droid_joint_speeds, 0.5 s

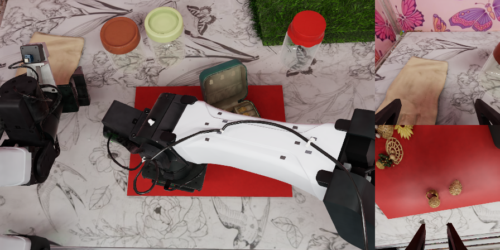R joints 65 120 94 -63 -1 78, 165 60 63, -2 2 -100, -21 -98 -1, 29. L joints -2 90 19 48 -9 1, 380 319 90, 92 13 -38, 11 -99 -7, 95. Camera -1 4 720, 39 6 -92, 2 -100 -6

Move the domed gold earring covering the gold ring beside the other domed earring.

[0.00, 0.01, 0.02, -0.01, 0.05, 0.00, 0.70, 0.00, 0.00, 0.00, 0.00, 0.00, 0.00, 0.00]
